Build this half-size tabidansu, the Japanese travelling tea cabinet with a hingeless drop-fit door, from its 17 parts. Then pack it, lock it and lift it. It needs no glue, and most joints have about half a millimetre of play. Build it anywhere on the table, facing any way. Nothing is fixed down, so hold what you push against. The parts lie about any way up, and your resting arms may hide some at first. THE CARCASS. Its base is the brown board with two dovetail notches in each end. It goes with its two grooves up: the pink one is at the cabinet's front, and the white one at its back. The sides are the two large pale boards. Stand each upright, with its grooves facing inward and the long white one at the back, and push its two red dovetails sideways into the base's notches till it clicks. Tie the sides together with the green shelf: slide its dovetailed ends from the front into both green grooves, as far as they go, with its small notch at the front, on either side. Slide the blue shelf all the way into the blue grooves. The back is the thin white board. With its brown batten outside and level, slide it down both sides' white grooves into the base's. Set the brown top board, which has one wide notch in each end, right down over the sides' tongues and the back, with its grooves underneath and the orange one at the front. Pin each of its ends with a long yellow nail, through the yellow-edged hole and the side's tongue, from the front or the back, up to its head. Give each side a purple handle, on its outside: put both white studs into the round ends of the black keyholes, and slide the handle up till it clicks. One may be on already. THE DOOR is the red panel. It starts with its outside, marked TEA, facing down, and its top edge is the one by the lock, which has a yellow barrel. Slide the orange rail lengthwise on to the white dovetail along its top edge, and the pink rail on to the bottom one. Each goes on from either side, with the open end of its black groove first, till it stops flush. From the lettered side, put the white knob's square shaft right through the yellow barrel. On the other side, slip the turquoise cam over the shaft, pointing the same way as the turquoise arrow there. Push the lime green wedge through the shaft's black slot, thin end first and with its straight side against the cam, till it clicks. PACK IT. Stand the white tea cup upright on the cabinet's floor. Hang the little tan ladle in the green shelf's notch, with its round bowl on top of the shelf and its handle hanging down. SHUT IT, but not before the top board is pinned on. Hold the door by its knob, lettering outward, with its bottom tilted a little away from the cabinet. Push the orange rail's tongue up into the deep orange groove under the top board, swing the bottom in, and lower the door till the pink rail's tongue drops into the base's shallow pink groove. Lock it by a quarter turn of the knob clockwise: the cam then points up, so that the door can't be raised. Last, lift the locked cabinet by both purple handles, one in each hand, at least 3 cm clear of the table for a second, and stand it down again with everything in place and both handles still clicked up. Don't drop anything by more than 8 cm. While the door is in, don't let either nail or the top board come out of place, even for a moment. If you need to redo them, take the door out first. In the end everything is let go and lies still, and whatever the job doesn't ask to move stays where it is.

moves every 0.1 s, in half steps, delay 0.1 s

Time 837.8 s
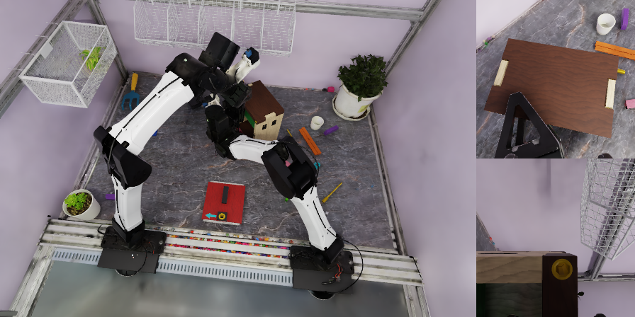C560 R513676410552500585500400499044 L509651391549573547565505424047

R493502475500506500500 L477476496498502498500
R490504467500506500500 L479462506503496494500
R485510457496506498500 L457476509503486494500
R482516452493506495500 L432480506503478492500
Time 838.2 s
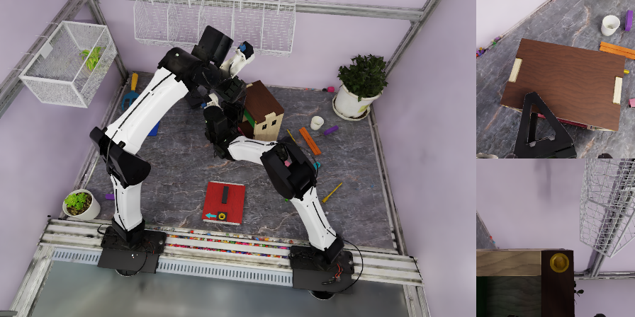C560 R511676408553499585500400499044 L505648392549573548566505425047

R487516457493506493500 L438480501503480492500
R491506455493502493500 L434482501505478491500
R493494453493500495500 L436494501505478493500
R494482446493498495500 L423516497500476496500
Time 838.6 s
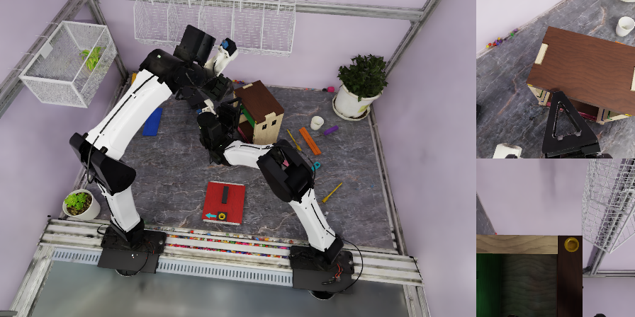C560 R508679404552500585498400501044 L494646391546571553573504432047

R497468454 L444510500500480498500
R503446459500496502500 L444504500502480496500
R512436466498494504500 L439506497502480496500
R517434468496490502500 L422520491498478498500
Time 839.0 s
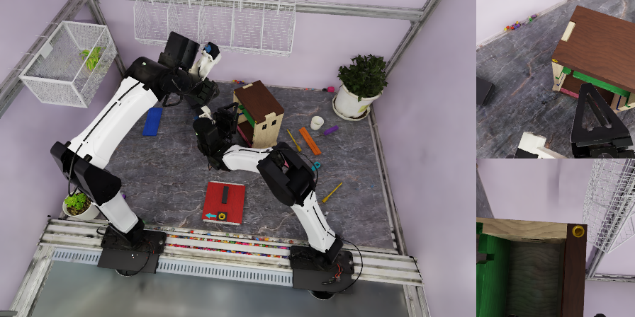C560 R506679399550501587495400505044 L483649390540572556580503440047

R511446473496490502500 L439508495500482498500
R517442472494490501484 L443508492500484498500
R525442469492488499484 L441516491498484498500
R532440466490488499491 L432526486494484501500
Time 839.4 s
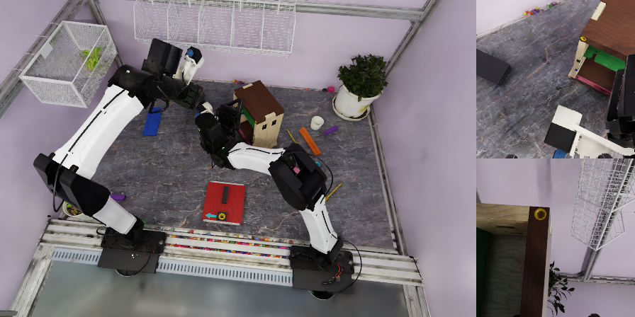C560 R508671397547503588496400506033 L472651388535573559585502448047

R546428465488488503500 L440520487494486501500
R555422468487488508500 L452514489496488500500
R561430467483488506500 L460516488496490500500
R573442468479488508500 L475516491496494500500
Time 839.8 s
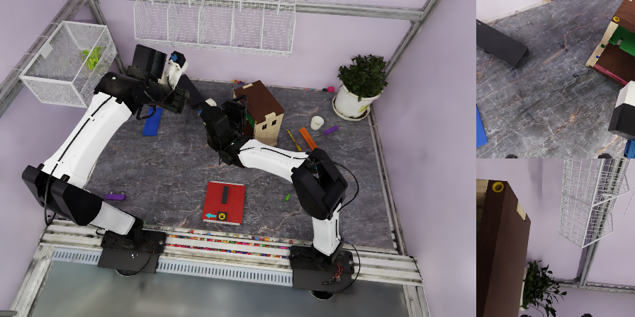C560 R512660393540508591498401510029 L461654386529574561589502455047

R581456469475490509500 L489512495
R581462469473490511500 L500508498
R579474469471492513500 L500508500
R575478467472492517500 L500508500
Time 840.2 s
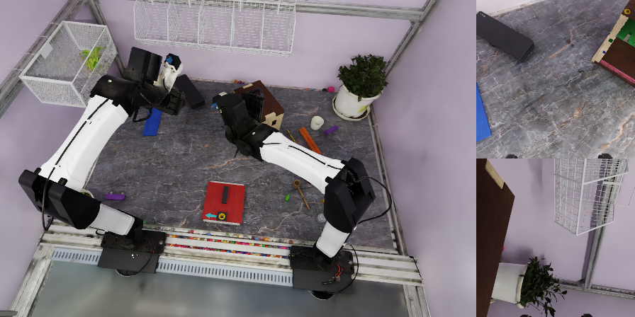C560 R523651390535519592503402519029 L459655385527575561590502457047

R575482465472494519500 L500506500
R576484461472496519500 L502504500
R582488461469498528500
R590492458468498534500
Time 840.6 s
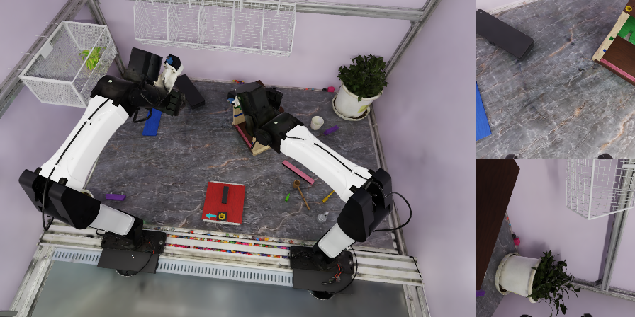C560 R534648388531534589511406532029 L459655385527575560590502457047

R572498462471500529500
R570512456470502534500
R568526456468504536500
R571542454465506542500
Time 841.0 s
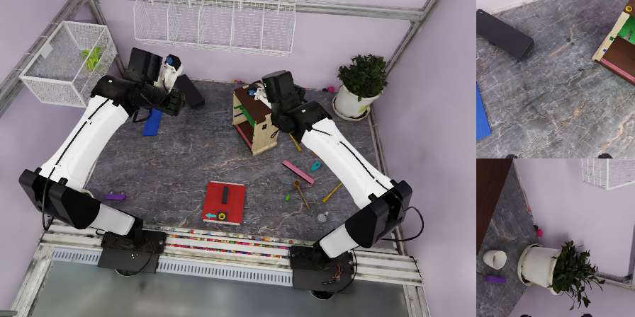C560 R546648386527549583525414543029 L459655385527575560590502457047

R575544453465512544500
R561550453465514546500
R549556454467514546500
R539564457467516546500
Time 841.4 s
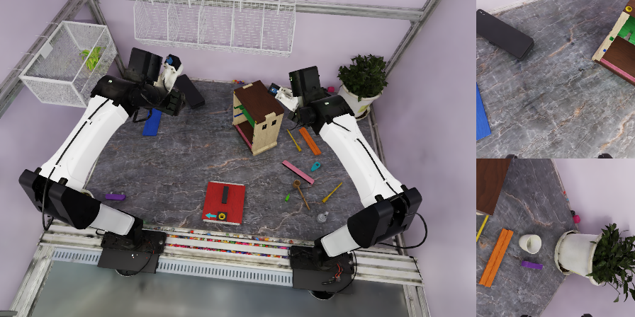C560 R559656383522567571545429554029 L459655385527575560590502457047

R534572460467518546500
R526582467467520546500
R523596471467522544500
R516604480467522544500
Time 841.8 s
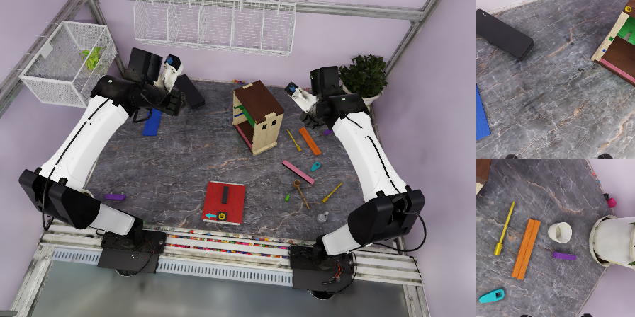C560 R567664381513579560564447555029 L459655385527575560590502457047

R509608487469524544500
R503604494471526544500
R500602498475526543500
R496574496481520532500
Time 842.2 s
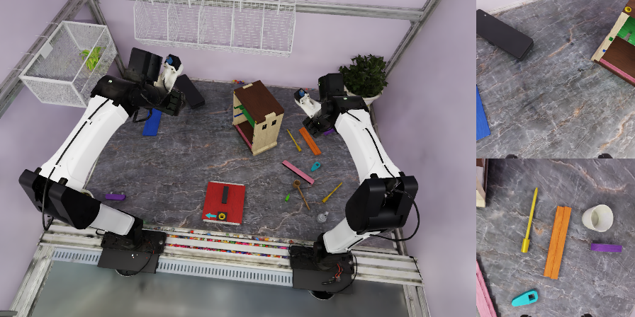C560 R570680381504589546580469552029 L459655385527575560590502457047

R494572497483520530500
R490574501483520528500
R492576501481518526500
R496582498478516523500
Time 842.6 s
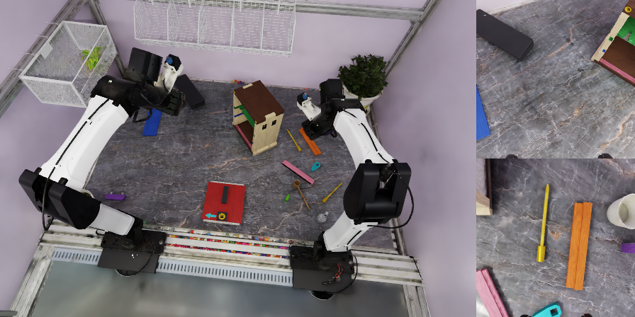C560 R570691383496592539588484545029 L459655385527575560590502457047

R495574494482514518500
R495564492483512514500
R495554491485510512500
R497538488489508509500
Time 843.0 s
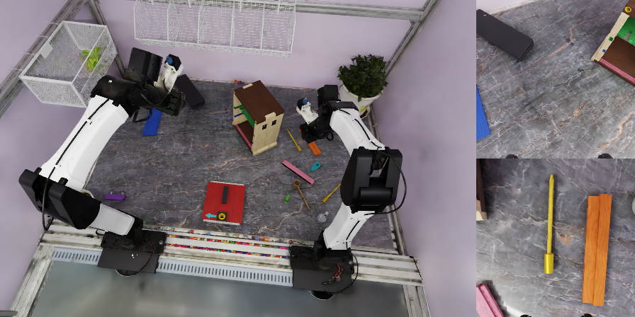C560 R570701385492594533591494541029 L459655385527575560590502457047

R498534484489506505500
R498530482489504505500
R500534480486502504500
R500534478486502504500
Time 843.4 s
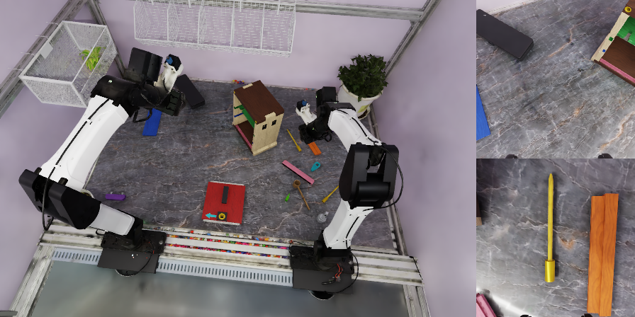C560 R570705386491595531592496539029 L459655385527575560590502457047

R500532478486502504500
R500530478488502503500
R500530478488502503500
R500524478488502503500
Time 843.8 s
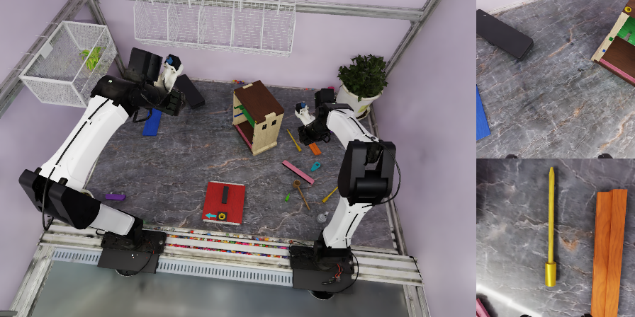C560 R570708387491595529592497539029 L459655385527575560590502457047

R499520476488502503500
R499516476490502503500
R499512476490502503500
R499512476490502503500
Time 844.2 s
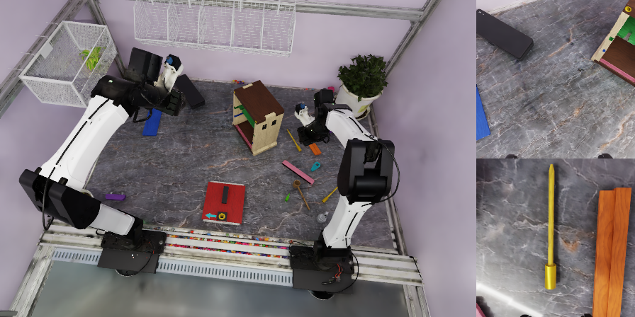C560 R570710387491596528592498539029 L459655385527575560590502457047

R499512476490502503500
R499512476490502501500
R500508480492502501500
R500504486
R499500492
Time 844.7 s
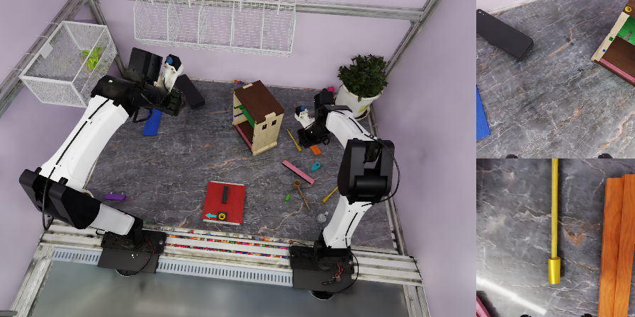C560 R570711384490596525593500538029 L459655385527575560590502457047

R500498496
R500496500
R500496502
R500496502
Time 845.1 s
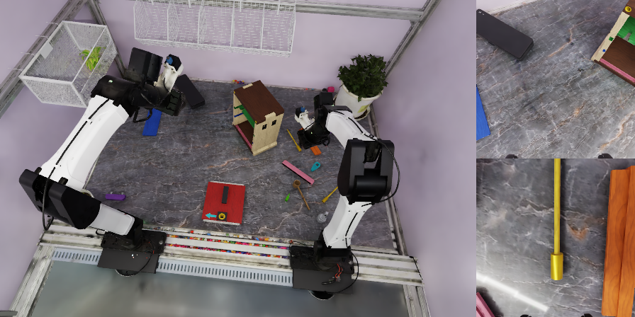C560 R570712383490597524593500538029 L459655385527575560590502457047

R500496502
R500496502
R500496502
R500496502
R500496502
R500496502
R500496502
R500496502
R500496502
R500496502
R500496502
R497510506
R493524511
R494538515
R494550517
R494558517
R494562515
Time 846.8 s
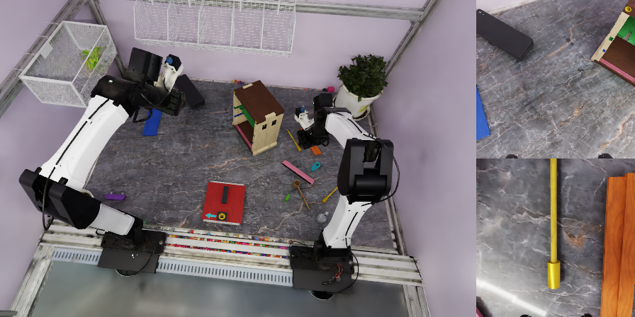C560 R570714385490596526593499537029 L459655385527575560590502457047

R493558511
R493544509
R493540509
R491540507
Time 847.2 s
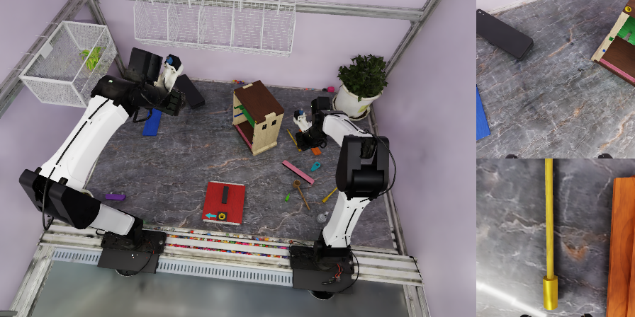C560 R570718386490596526593499537029 L459655385527575560590502457047

R491544505
R490548503
R490548503
R490542503
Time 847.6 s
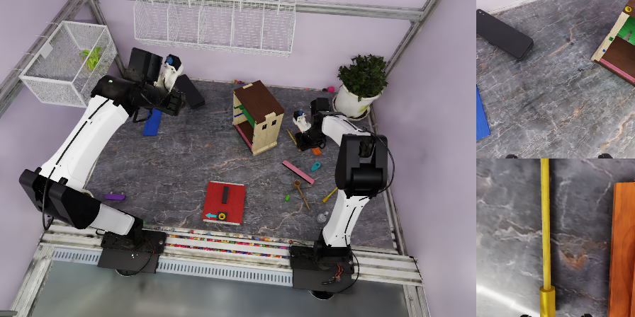C560 R571721388490596527593499536029 L459655385527575560590502457047

R490536501
R490530499
R490528497
R490528497494498501500
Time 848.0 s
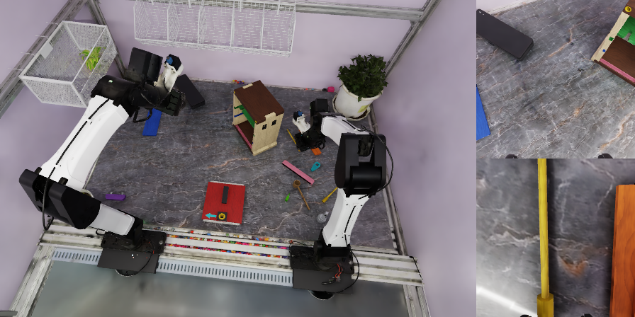C560 R570722388490596527593499536029 L459655385527575560590502457047

R491526495
R496516496
R500506500
R500498502
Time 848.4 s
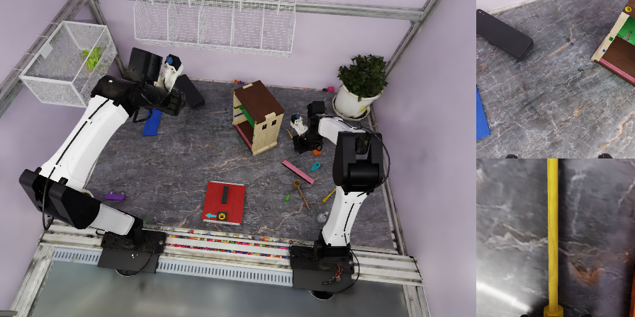C560 R569726387490597524593500537029 L459655385527575560590502457047

hold
R500498502500500500471
R500498502500500500471
R500498502500500500490
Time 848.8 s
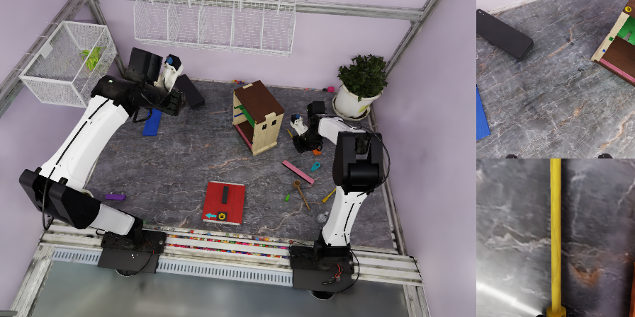C560 R569726387490597524593500537010 L459655385527575560590502457047

R500498502500500500491
R500498502500500500491
R500498502500500500491
hold
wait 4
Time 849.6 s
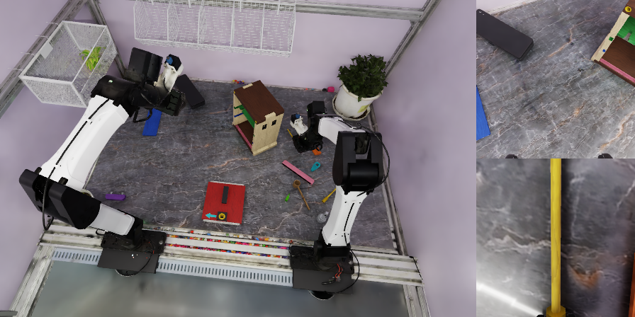C560 R569726388490597524593500537010 L459655385527575560590502457047

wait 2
R494476483496502504491 L522504500495506492500
R490454469493506509491 L542506499492514487500
R486436449493512513491 L560508497490520481500
R485418435496518517491 L568504494489522477500
R482412426498522520491 L573500490491524473500
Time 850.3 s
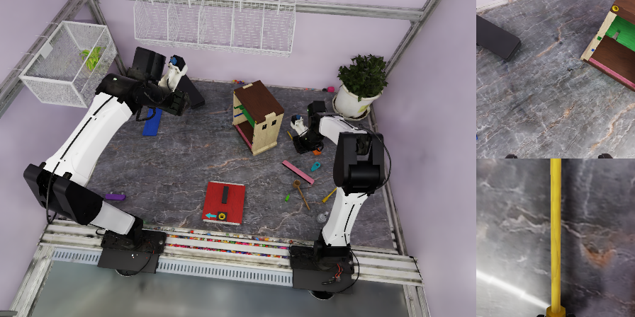C560 R568723384488597520594505534010 L463657385534576555588496452047

R487440439498516516491 L553494492494516479500
R489450437496518517491 L555496490494518479500
R490454431496520517491 L563500489489520477500
R489440423500524518491 L573502488487524475500
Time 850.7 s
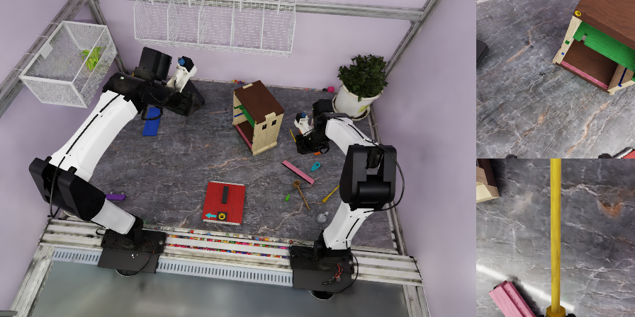C560 R566713376482596521596512526010 L471658384546574549582485445047

R485424423504526518491 L577504483485526474500
R482422428506528519491 L574502480485526474500
R482430430504530520491 L572498478485524474500
R480436428502532520491 L572498476483526474500
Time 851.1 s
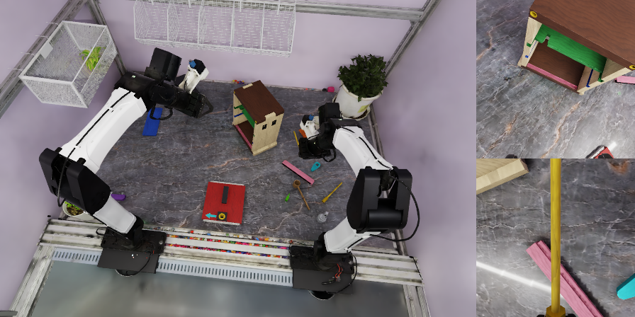C560 R563702365477594526597520515010 L481661383558572537574472438047

R476438428502534520491 L572498474483526474500
R475444434504532520491 L565498473483526476500
R473440437506538519491 L561502471481524478500
R471438441508544519491 L561502469481524478500
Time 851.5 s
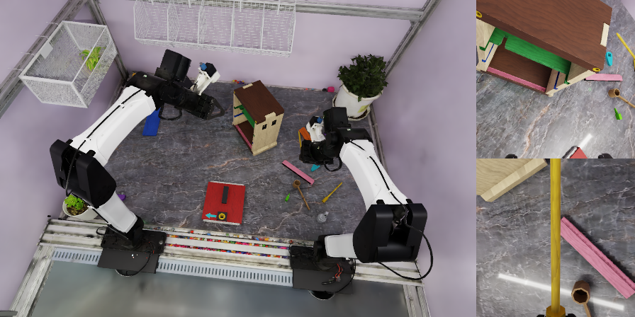C560 R560691356473590533596528501010 L491662380569568524563460433047

R479454454508536515491 L547500475486520483500
R475456461508538517491 L540504477487518487500
R472458465508542521491 L534506480487516489500
R477468472506536515491 L526504481489512491500
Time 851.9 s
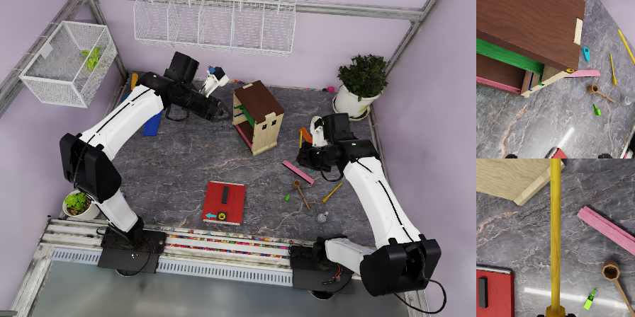C560 R554682349471586542592537488010 L497664378575565513554451432047

R471460479512540519491 L518502484491510495500
R468458485515546523491 L511496487495506494500
R452456489517550526491 L509496489498504496500
R450450500522554532491 L507498489496504496500
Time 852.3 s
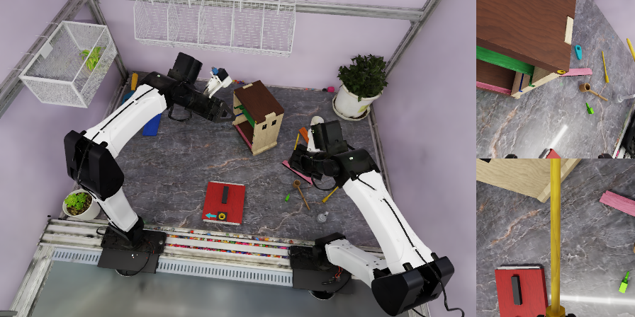C560 R545676343468582548585547477010 L499664377577564509551448431047

R447454516522558534491 L507498489
R447458526522562536491 L505500491
R442462537522562538491 L503500494
R439466547524564538491 L502502496
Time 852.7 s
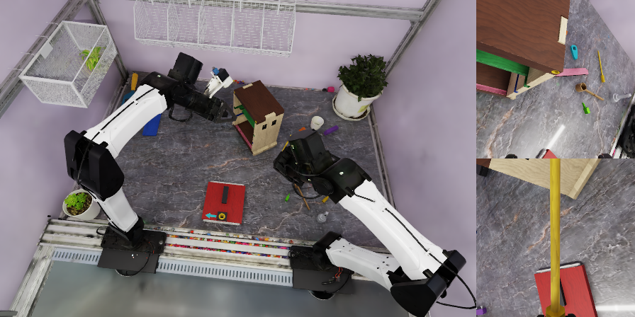C560 R533671341467574558573559466010 L500664376578563508550447431047

R463472546521552530491 L500502496
R463470550523550530491
R458464555528548533491 L498504498
R453466552525542529491 L498504498
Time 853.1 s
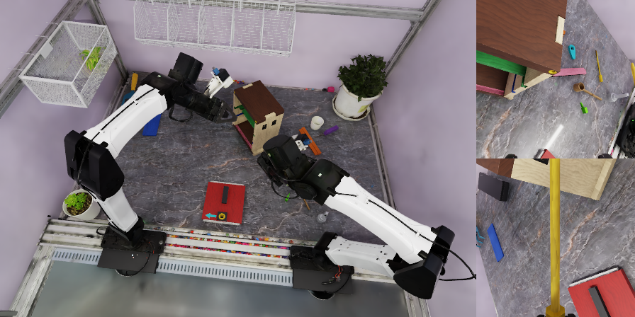C560 R523671344472568568558568455010 L500664376578562507549446431047

R446468556526540531491 L498504498
R445462563528542533491 L498504498
R440458561528540535491 L498504498
R437460563530536533491 L498504498
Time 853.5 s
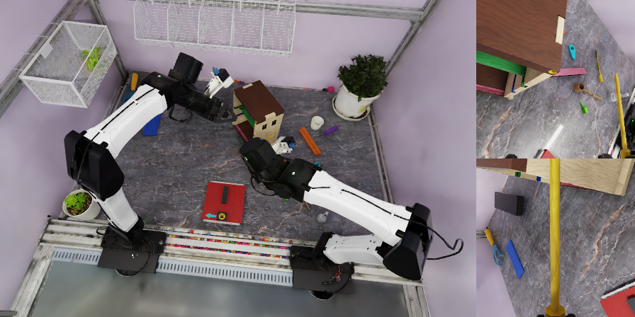C560 R513673350477562575545575452010 L500664376578562507549446431047

R439460567530534533491
R439462569530530531491 L498504498
R445472565525526527491
R452478556521520522491
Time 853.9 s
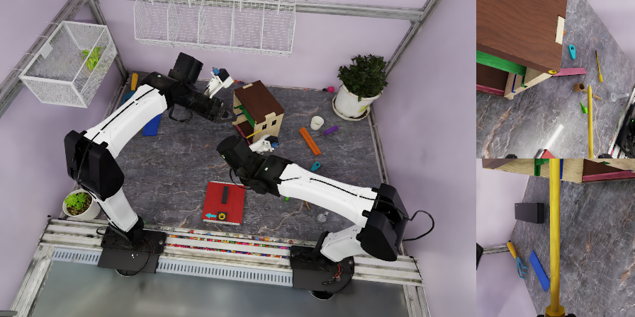C560 R501674358480554582531582453010 L500664376578562507549446431047

R470476542518516518491
R476480535515510512491
R481484530513508509491
R481488530511506505491
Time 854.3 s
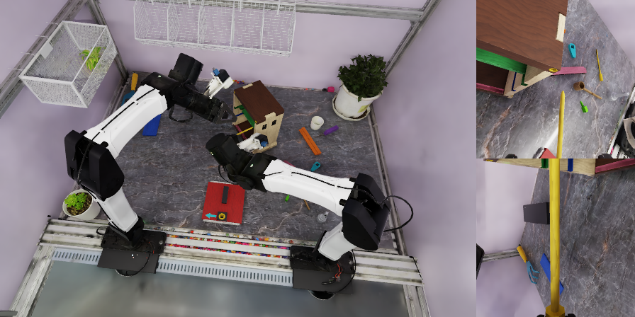C560 R495676363481551584526585454010 L500664375578563507549446432047

R487488528510506503491
R501486524510506503491
R513480523510506503491
R521480524508506503491
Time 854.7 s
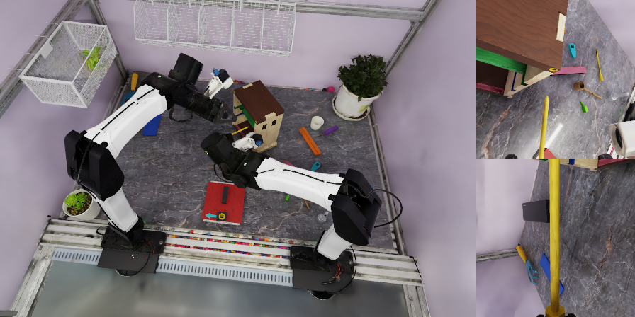C560 R492678365481551584526585454010 L500664375578563507549446432047

R523484522508506501491
R527486523508506499491
R524486519508506499491
R522488514508504499491
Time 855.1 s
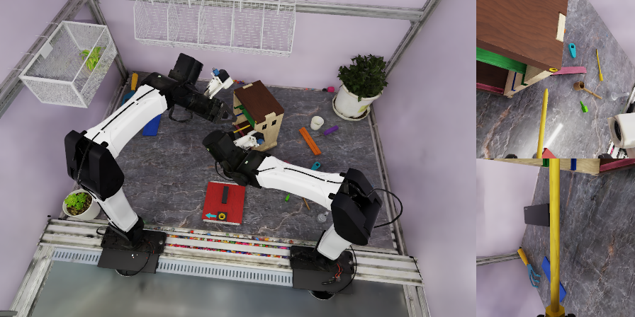C560 R493678367482551584525585454010 L500664375578563507549446432047

R517488512508504501491
R515488508508504501491
R515486508508504501491
R515486508508504501491
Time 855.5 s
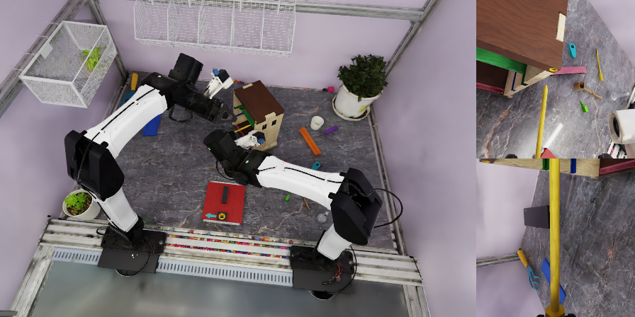C560 R494678368482551584525585454010 L500664375578563507549446432047

R515486508506504501491
R515484508506504501491
R513480507506504501491
R508482503506502501491
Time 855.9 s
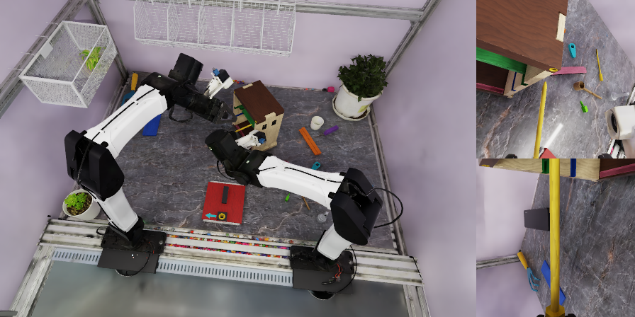C560 R495678369482550585525586455010 L500664375578563507549446432047

R506486501
R504494502
hold
hold
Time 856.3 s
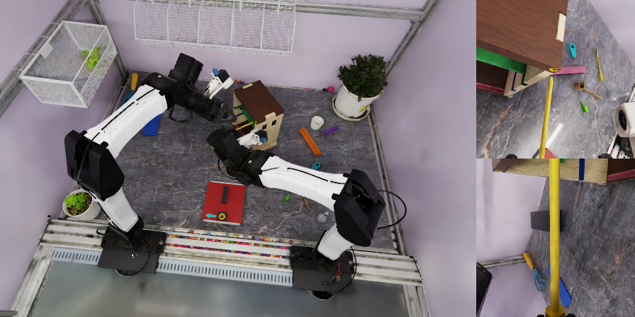C560 R496676369482548586524587457010 L500664375578563507549446432047

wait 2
R504504500
R508506499498502500491
R508504499
R506498501
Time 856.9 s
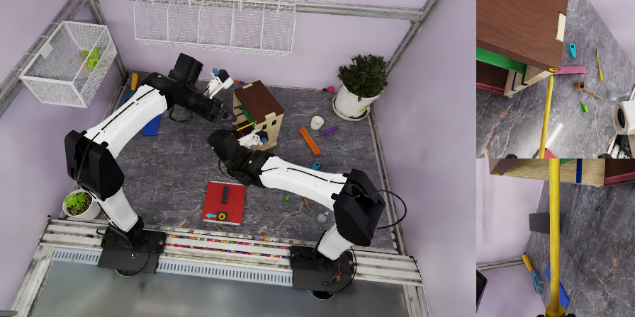C560 R496677369483548586525587457010 L500664375578563507549446432047

R504496502
R504498502
R504498500
R504498500
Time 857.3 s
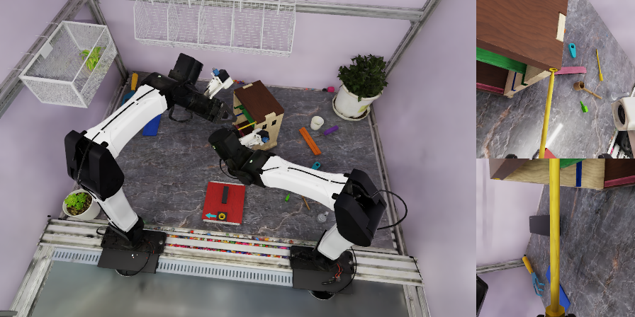C560 R497677370484548586524587456010 L500664375578563507549446432047

hold
hold
hold
hold
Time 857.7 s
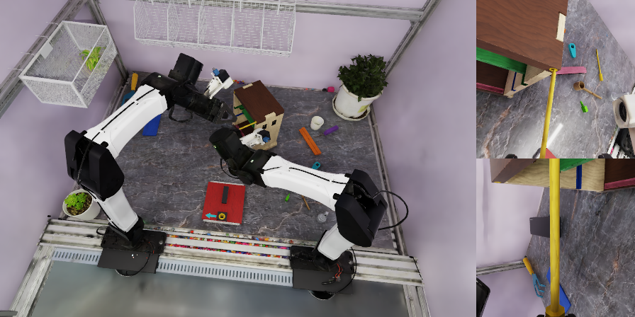C560 R498676370484548587524587456010 L500664375578563507549446432047

hold
R500502500
R504502502
R504502502
R504498502
R502500500
hold
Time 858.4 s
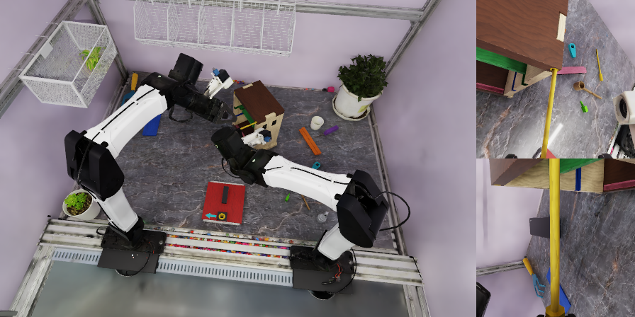C560 R499676370484548586524587456010 L500664375578563507549446432047

R500502500
R500504502
R500502504
R500500504
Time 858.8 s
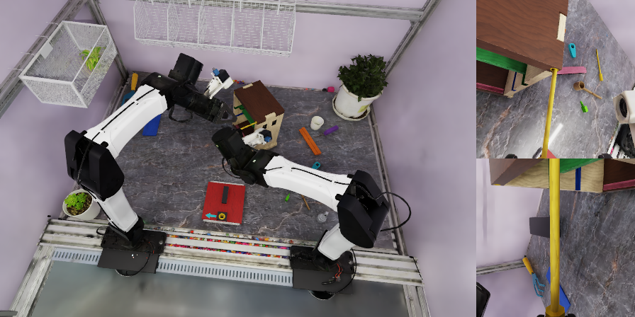C560 R499677370484548586524587456010 L500664375578563507549446432047

R502498504
R503498506
R505498506
R504500504
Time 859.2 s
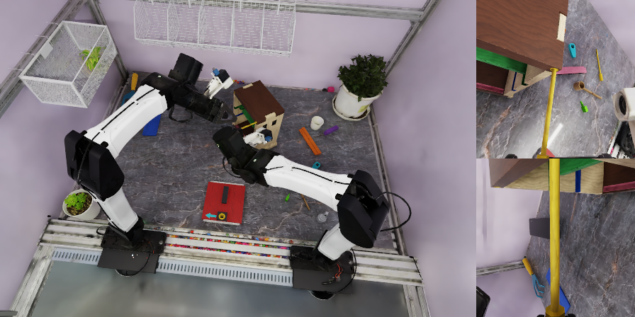C560 R500677371484548586524587456010 L500664375578563507549446432047

R504502502
R502502500
R502502502
R502500504
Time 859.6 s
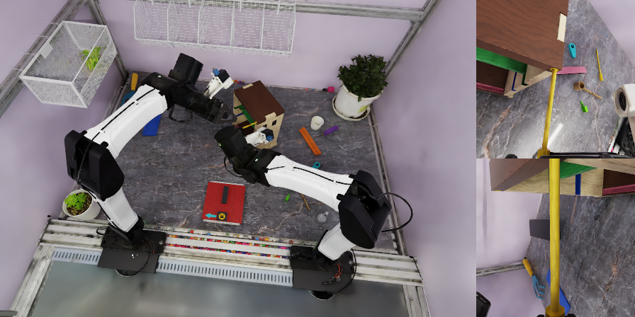C560 R501677371484548586524587456010 L500664375578563507549446432047

hold
hold
hold
hold
